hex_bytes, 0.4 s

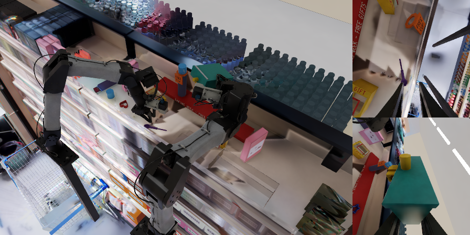R 143 642 725, -21 7 97, 22 -97 12, 36. L -108 904 784, 34 92 -17, -41 -1 -91, 31. Camera 1023, 0 75 66, 100 0 0

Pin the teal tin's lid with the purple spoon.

8017F88018087F380BFFF70D6FD9198344C76F0AD0
